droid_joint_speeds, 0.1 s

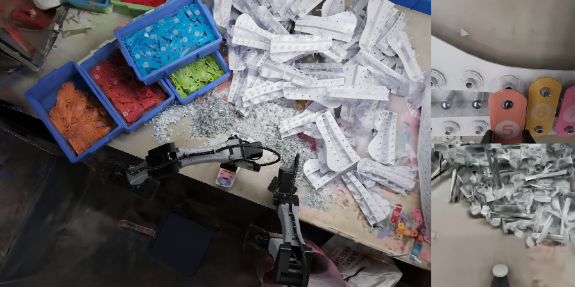R joints 17 76 29 -24 7 21, 243 -256 14, 36 -2 -93, -8 -100 -1, 1. L joints -55 124 101 -69 1 32, 236 -27 61, -3 1 -100, -100 -6 2, 23. Camera 51 -40 1408, 16 7 -98, 41 -91 0

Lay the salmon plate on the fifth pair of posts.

[0.00, 0.00, 0.00, 0.00, 0.00, 0.00, 1.00, -0.01, 0.01, -0.07, 0.07, 0.00, 0.00, 0.87]
